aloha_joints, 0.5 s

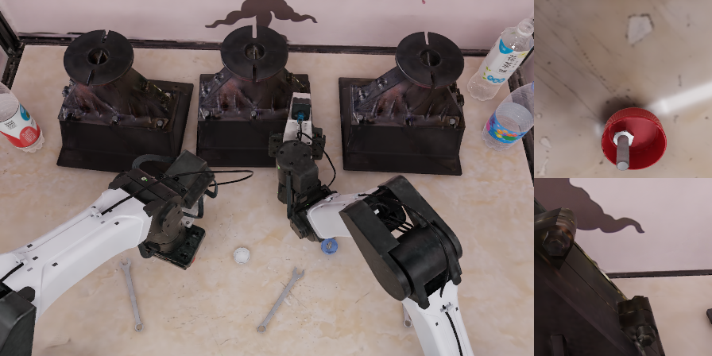R joints 35 135 70 58 38 5, 523 -69 87, 99 -7 -10, -7 -100 0, 9. L joints -33 98 64 -55 1 -10, 249 145 61, 2 -1 -100, -38 -93 0, 33. Camera 2 1 873, 43 -1 -90, 1 -100 2
[-0.576, 1.708, 1.113, -0.961, 0.009, -0.179, 0.36, 0.616, 2.356, 1.215, 1.013, 0.666, 0.084, 0.09]

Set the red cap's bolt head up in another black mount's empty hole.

[-0.574, 1.695, 1.096, -0.969, 0.007, -0.141, 0.36, 0.616, 2.356, 1.215, 1.013, 0.666, 0.084, 0.00]
